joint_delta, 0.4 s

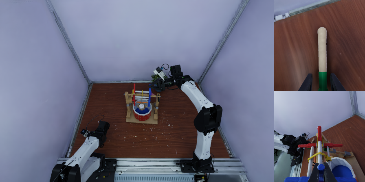R joints 16 117 114 -42 -72 -12, 411 -22 318, -6 97 -24, 86 -7 -51, 10. L joints -8 57 20 -43 -35 -75, 152 380 37, 22 54 -81, 94 -34 2, 34. Camera -104 50 895, 64 3 -77, 1 -100 -3

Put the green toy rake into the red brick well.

R500500500500500500490 L498501496508510497501
